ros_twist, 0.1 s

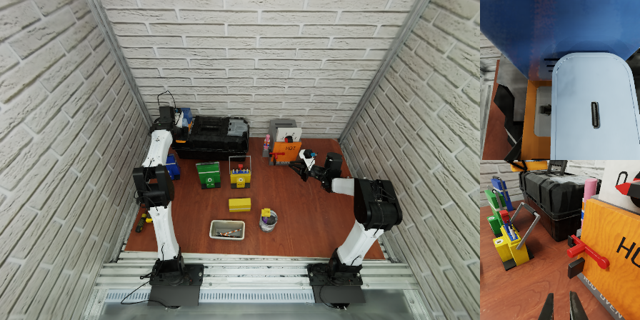R 442 -187 145, 53 82 -23, 84 -54 1, 13. L 592 355 199, 68 -3 -74, -6 -100 -1, 49. Camera -117 68 885, 62 0 -78, 0 -100 1

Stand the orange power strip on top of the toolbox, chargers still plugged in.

right_twist: {linear: {x: 0.000, y: 0.000, z: 0.000}, angular: {x: 0.00, y: 0.00, z: 0.00}}
right_gripper: {position: 0.013}
left_twist: {linear: {x: 0.000, y: 0.000, z: 0.000}, angular: {x: 0.00, y: 0.00, z: 0.00}}
left_gripper: {position: 0.008}
